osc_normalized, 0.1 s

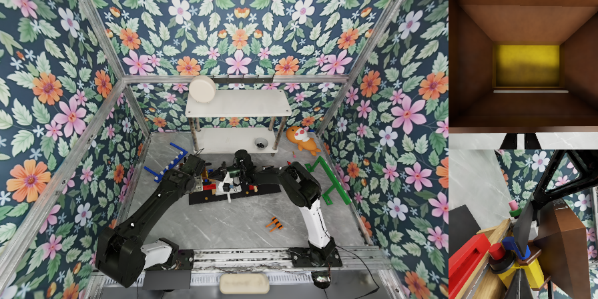R 335 141 128, -12 98 -18, 32 21 92, 0. L 270 220 166, 43 5 -90, 12 -99 0, 9. Camera -125 84 908, 63 -1 -78, -2 -100 0

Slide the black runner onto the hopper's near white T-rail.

[0.000, 0.000, 0.000, 0.000, 0.000, 0.000, 1.00, 0.004, -0.015, 0.001, -0.007, -0.003, 0.001, 1.00]
